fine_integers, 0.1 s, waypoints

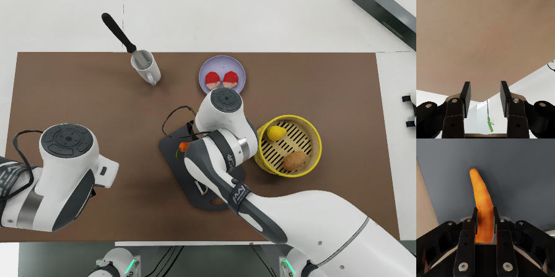R 525 50 49, -17 23 -96, -82 -57 1, 23. L 393 404 165, -30 49 -82, -86 -51 1, 38. Camera 459 6 746, 12 0 -99, -1 -100 0
52543,4969,4853,-26456,13868,3933,2347,39306,40429,16491,-23883,13566,7575,3791

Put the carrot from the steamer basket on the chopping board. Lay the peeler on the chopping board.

53804,5350,3104,-26473,14131,3462,3,39469,40321,16570,-23801,13555,7637,3788
